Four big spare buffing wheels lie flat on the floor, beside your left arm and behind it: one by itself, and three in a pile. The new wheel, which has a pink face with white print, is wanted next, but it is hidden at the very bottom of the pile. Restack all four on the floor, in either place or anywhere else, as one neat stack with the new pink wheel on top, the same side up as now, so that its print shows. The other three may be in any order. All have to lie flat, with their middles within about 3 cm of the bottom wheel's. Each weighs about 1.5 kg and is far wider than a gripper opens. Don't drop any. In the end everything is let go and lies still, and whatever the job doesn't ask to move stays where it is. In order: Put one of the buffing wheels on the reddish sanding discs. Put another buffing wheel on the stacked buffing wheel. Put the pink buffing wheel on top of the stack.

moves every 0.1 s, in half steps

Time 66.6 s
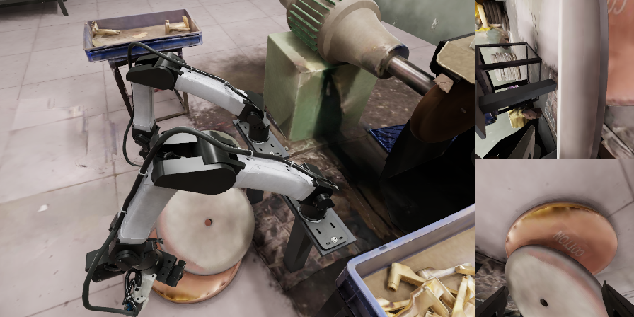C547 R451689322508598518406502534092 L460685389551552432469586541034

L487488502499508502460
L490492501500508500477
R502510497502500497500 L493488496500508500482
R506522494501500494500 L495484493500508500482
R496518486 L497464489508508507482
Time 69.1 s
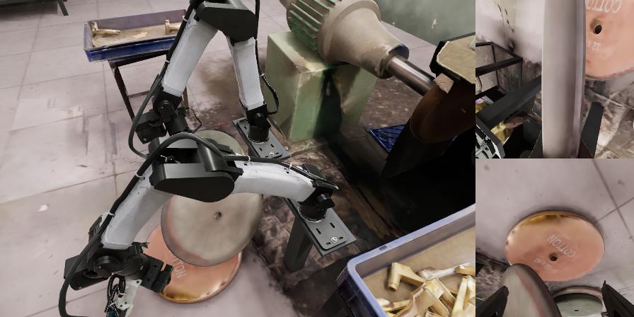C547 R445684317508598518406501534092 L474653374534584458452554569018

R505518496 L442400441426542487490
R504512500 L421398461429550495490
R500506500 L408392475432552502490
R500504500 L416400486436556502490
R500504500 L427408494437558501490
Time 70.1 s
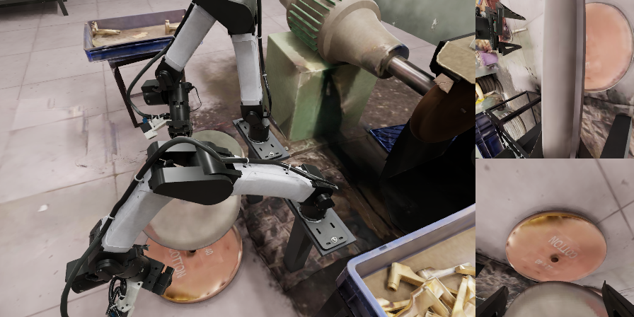C547 R445685317509598519406502534092 L459647393503575433496567574018

R500504500 L427420529443558518490
L432426534443558518490
L435430536444556516490
L439428541445556519490
L440428544446556524490
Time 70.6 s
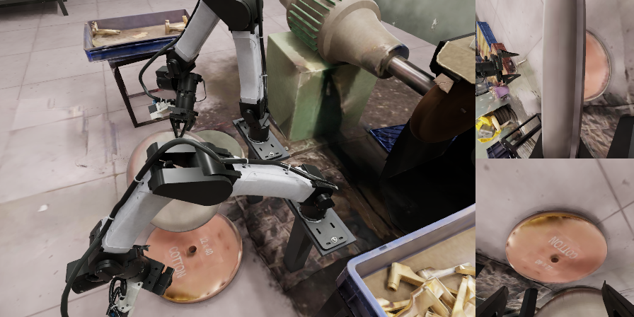C547 R445686317509598519406502534092 L455647407484574435518567572018

L444430548447556527490
L445428551450554531490
L446426524451540532490
L448426525454540536490
L451426536453544537490
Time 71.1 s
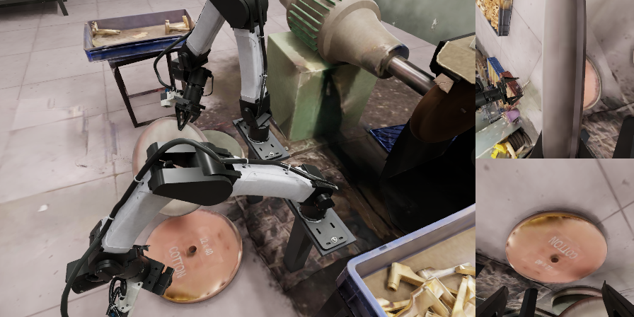C547 R445686317509598519406502534092 L455648422466574441539568562019

L451424525455536538490
L450424538460540541490
L453424549462542545490
L452424535460536544490
L456424544464538546490
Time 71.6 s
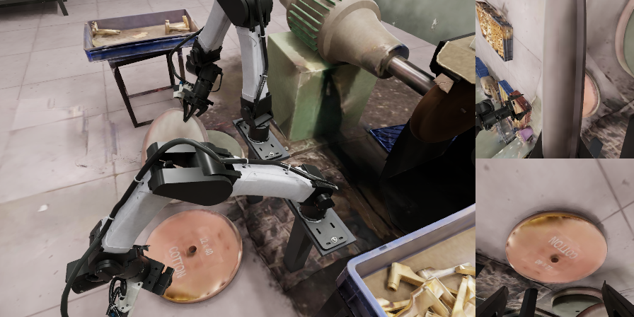C547 R445686317509598519406502534092 L457649434455573449553568551019

L458424552467542548490
L456424539466536550490
L461424547469538549490
L467422557472540553490
L462420545472534553490
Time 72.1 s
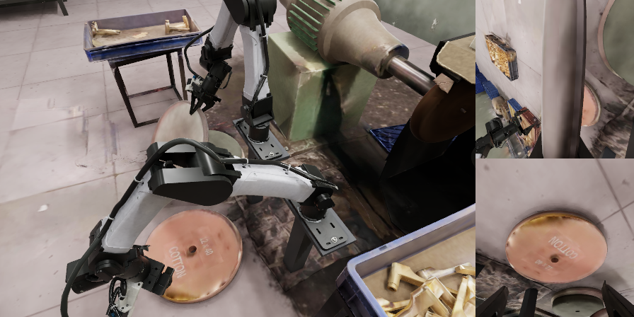C547 R445686317509598519406502534092 L462650444445573459563568538019

L467422553475536555490
L470422559480538558490
L467422548480534558490
L474422557485534558490
L479420564488536560490
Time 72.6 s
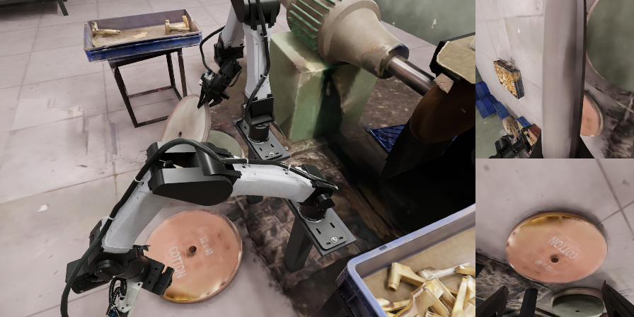C547 R445686317509598519406502534092 L468650454438573472569569524019

L476418553488532560490
L481420561492534562490
L487422566495534564490
L478422554495528564490
L480440551493526563490
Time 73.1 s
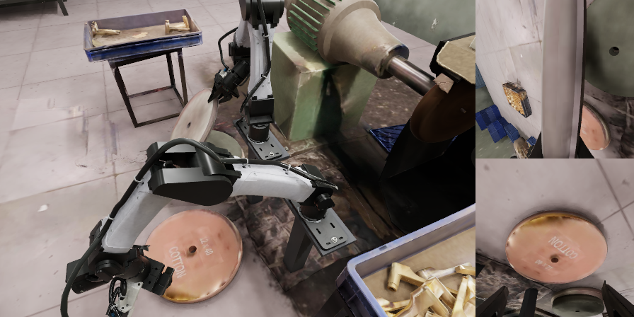C547 R445686317509598519406502534092 L475651464432572487571569511019

L484458544491526564490
L488476532489526567490
L487484527490522568490
L483488525497516570490
L479490527502512575490
